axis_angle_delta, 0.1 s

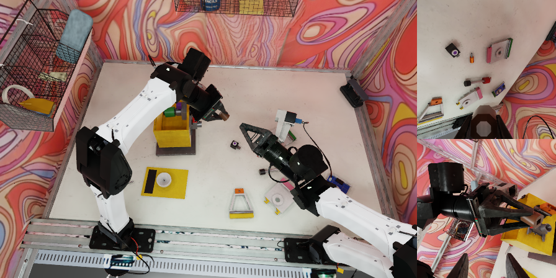R 274 -51 262, 64 77 8, 38 -22 -90, 36. L 356 12 207, 10 -62 -77, 49 -65 59, 23. Camera -87 24 853, 48 3 -88, 6 -100 0

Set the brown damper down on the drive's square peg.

right position: 0.1 -0.1 0.9; rotation: 0.58 -0.72 -0.38 0.8; gripper: 3.6
left position: 2.2 2.1 -1.3; rotation: 0.75 -0.66 -0.10 15.9; gripper: 0.0
